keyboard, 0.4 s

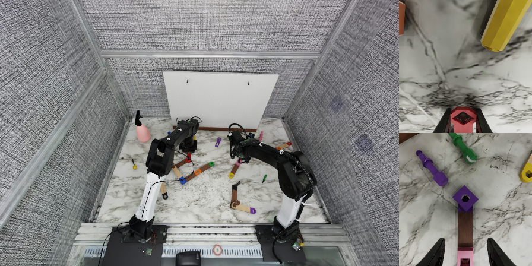R 257 822 521, 29 85 44, 83 0 -55, 50. L -64 872 560, 0 100 0, 100 0 0, 28. Camera 886, 0 77 64, 100 0 0

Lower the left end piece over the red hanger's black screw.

L> r2 x3
